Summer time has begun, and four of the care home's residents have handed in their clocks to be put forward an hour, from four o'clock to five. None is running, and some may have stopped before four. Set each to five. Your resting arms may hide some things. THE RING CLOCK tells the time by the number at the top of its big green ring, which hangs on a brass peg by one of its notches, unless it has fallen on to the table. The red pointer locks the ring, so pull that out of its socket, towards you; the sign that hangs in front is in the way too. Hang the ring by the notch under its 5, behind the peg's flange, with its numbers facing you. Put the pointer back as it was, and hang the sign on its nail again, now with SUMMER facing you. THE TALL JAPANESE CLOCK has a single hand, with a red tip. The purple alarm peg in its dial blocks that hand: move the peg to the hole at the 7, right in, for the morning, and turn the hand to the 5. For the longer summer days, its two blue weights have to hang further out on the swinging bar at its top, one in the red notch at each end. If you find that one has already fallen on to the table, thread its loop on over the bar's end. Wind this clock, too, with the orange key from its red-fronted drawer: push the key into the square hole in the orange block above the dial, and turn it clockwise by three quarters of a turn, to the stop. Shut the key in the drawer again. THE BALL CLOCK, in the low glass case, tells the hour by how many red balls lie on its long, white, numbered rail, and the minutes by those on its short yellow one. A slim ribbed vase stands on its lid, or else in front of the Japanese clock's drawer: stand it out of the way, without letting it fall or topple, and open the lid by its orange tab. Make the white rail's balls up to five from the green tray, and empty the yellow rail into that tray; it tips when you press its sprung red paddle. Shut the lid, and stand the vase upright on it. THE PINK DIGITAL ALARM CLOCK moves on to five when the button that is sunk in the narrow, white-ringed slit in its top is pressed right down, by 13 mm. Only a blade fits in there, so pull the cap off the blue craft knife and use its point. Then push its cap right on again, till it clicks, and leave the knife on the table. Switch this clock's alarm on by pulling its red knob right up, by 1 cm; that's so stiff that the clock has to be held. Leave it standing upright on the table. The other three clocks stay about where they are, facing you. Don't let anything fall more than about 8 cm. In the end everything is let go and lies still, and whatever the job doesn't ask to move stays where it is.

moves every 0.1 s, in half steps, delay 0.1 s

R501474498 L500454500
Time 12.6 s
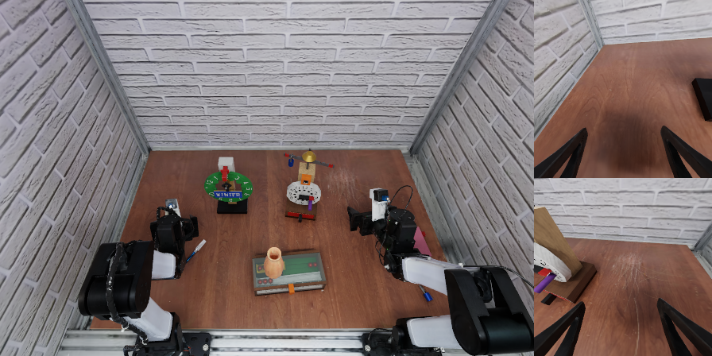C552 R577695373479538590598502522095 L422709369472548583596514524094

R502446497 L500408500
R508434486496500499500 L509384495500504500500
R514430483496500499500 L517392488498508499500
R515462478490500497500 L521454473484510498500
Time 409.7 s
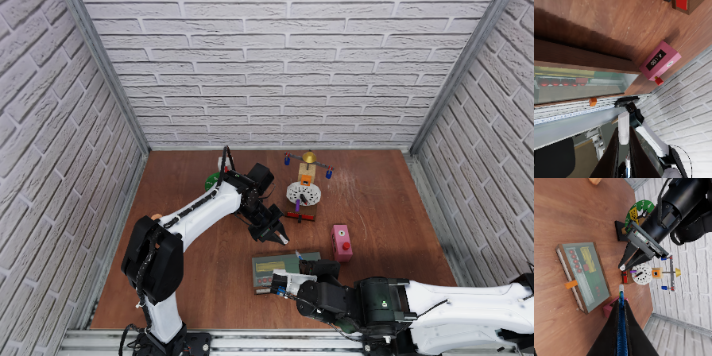C552 R524667316469560574521429567007 L514684336562573473572459555012

R539512538471546521495
R536516536470546519495
R536518536468546518495
R536518536467546520495
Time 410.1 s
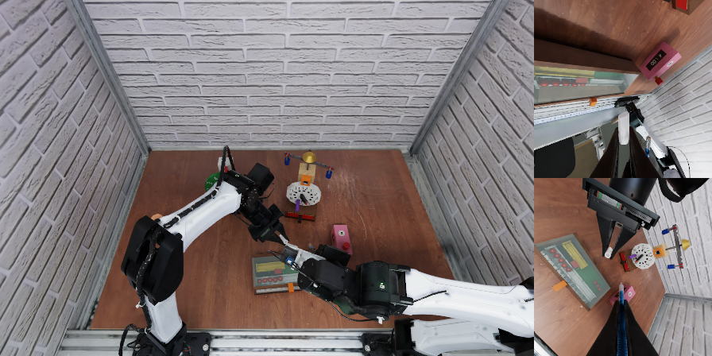C552 R531669323482566572544440566007 L514684336562573473572459555012

R534520534468544521495
R535520533468544521495
R534520532468544521495
R532518533467544520495
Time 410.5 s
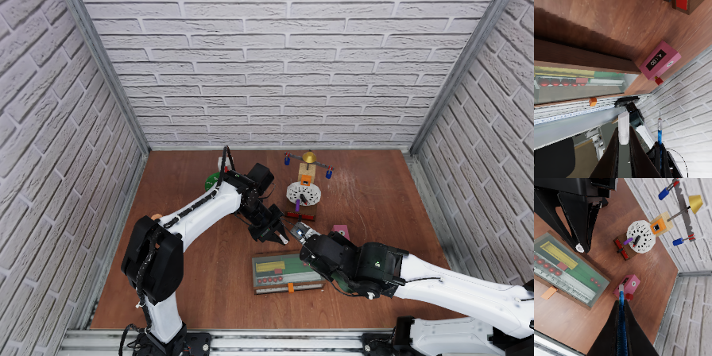C552 R538672330493574566565453560007 L514684336562573473572459555012

R531518532467544520495
R531520532467542520495
R531520529468542521495
R531520529468542521495
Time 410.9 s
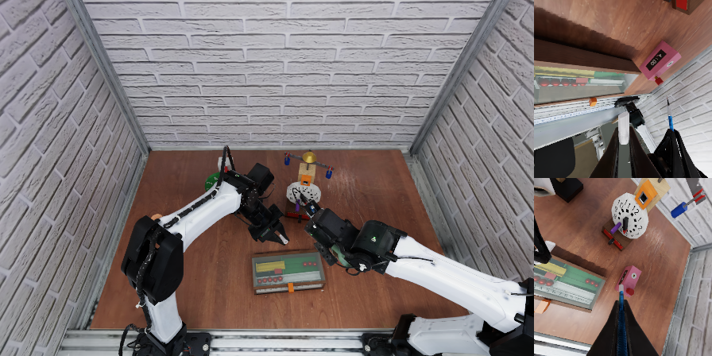C552 R544675337501583556582467546007 L514684336562573473572459555012

R528520529468542521495
R528520529468544521495
R529520531467544522495
R529520528467544522495
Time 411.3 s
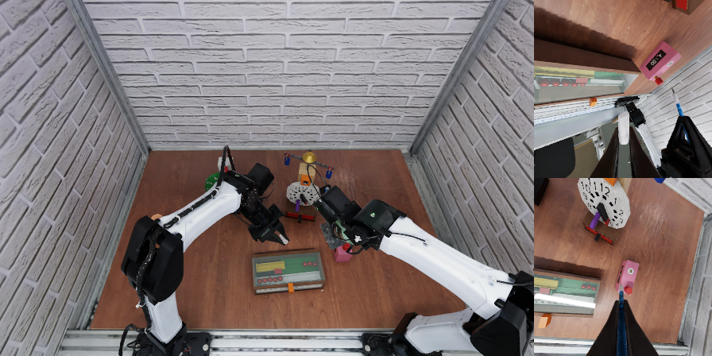C552 R550677344505589545594480528007 L514684336562573473572459555012

R529518528467542522495
R527518527467542522495
R527520527465542521495
R526520525467540520495
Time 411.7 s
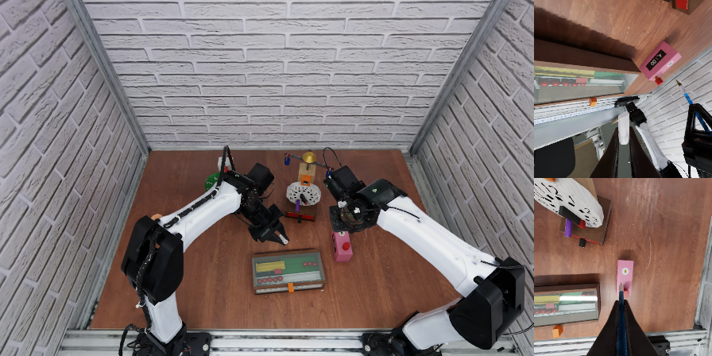C552 R557680351505595531600492506007 L514684336562573473572459555012

R516516512475530516495
R511514506476524514495
R509512502479522514495
R509512507480520512495
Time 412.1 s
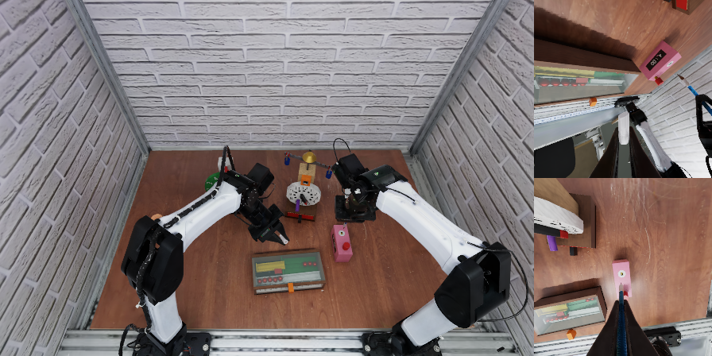C552 R560682355503598522600499491007 L514684336562573473572459555012

R508518503485514509495
R501520496488508506495
R498520493489504504495
R499526492489504504495
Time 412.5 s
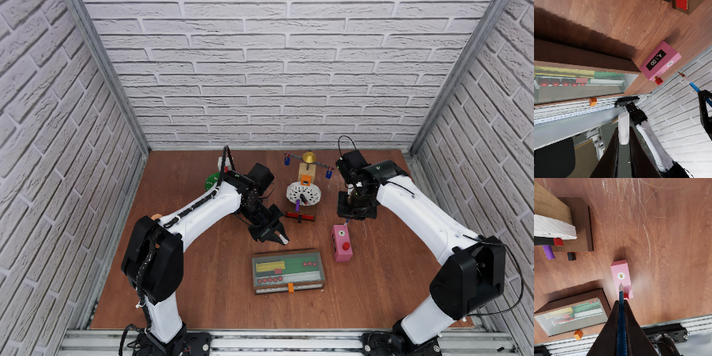C552 R561683356502598519599501485007 L514684336562573473572459555012

R501530493489504504495
R501530496490502503495
R500522497490502503495
R498516499492502504495
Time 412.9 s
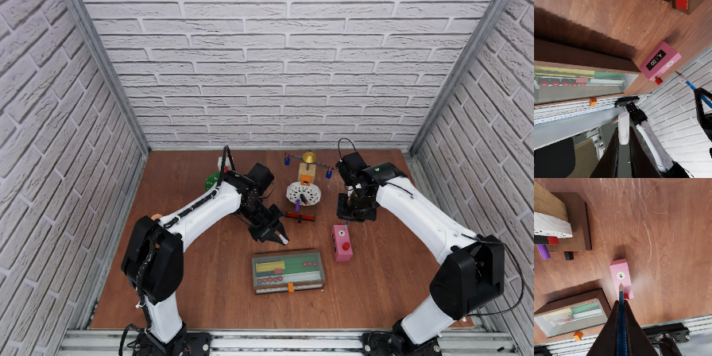C552 R561685356502598518599501484007 L514684336562573473572459555012

R500514497490502503495
R501514496492502501495
R499514494492502501495
R499510494493500502495
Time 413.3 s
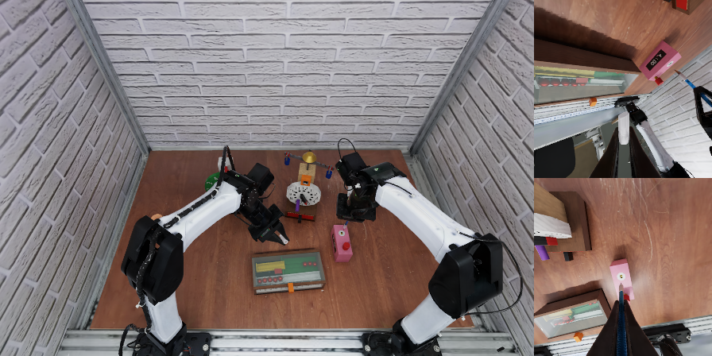C552 R561687356501599516599501484007 L514684336562573473572459555012

R501504496
R501502496
hold
hold
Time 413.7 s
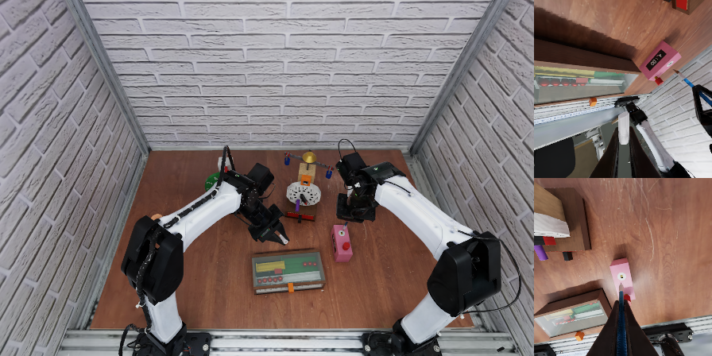C552 R561687356500599515599503483007 L514684336562573473572459555012

hold
R500506500
R500512503
R502512504
R502514504
R502516507
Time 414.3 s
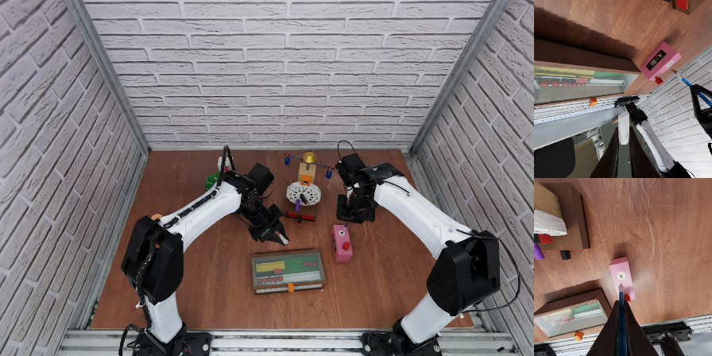C552 R561688355500599513599502483007 L514684336562573473572459555012

R501514508
R501510508
R499506507
R501504506
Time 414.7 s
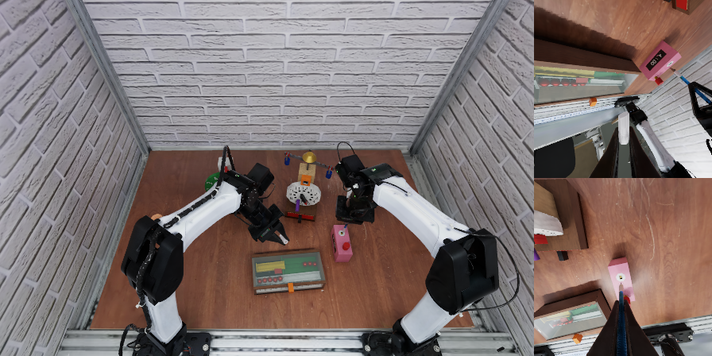C552 R561690356501599513599502483007 L514684336562573473572459555012

R501502506
R502502504
R500502503
hold
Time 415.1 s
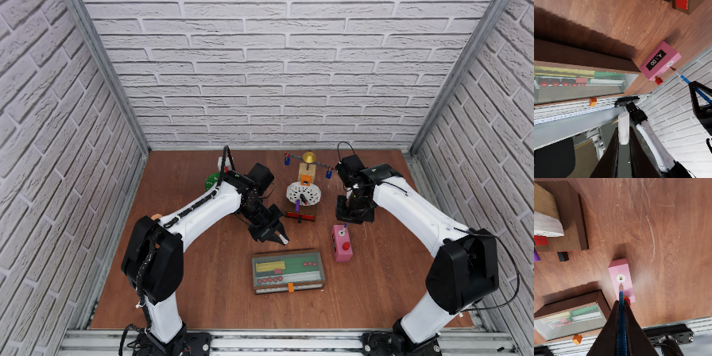C552 R561690356500599514599502483007 L514684336562573473572459555012

hold
hold
hold
hold
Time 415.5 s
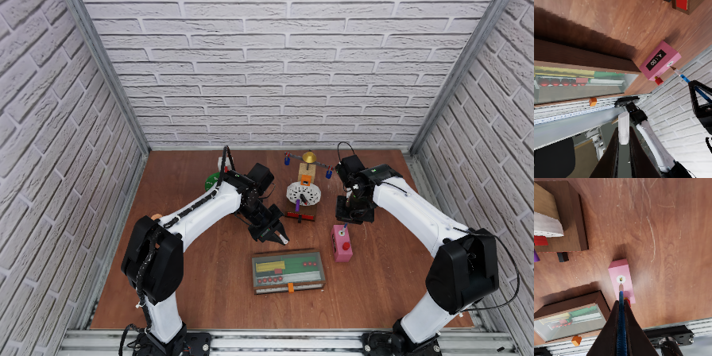C552 R561691356500599514599502484007 L514684336562573473572459555012

hold
R500498503
R502498504
R502498504
R500498503
R499498504
R499498504
R499498504
R499498504
R499498504
R499496504
R500496503
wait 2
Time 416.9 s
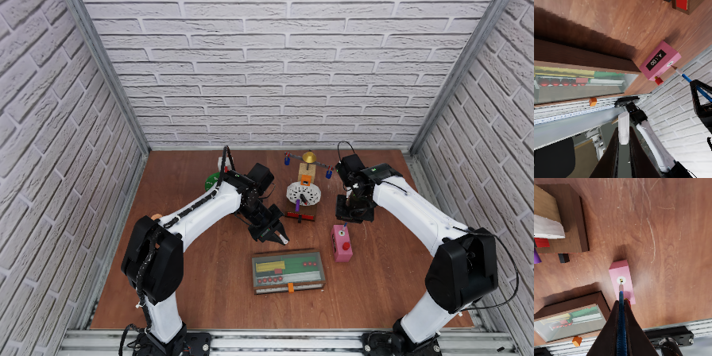C552 R561690357500599514599502484007 L514684336562573473572459555012

hold
R500504500
R500506500
R498510499
R500514497
R500518497
R501522496
R502524494
